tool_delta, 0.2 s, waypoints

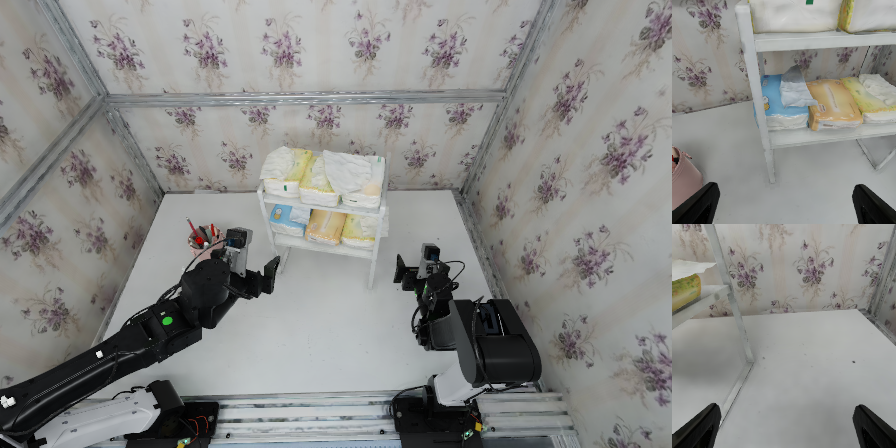R 230 750 501, -3 18 98, 100 7 1, 93. L -173 598 408, 31 30 90, 95 0 -32, 93. Camera 870, 1 77 64, 100 -1 0

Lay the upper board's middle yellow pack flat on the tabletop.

L564600479490503503500
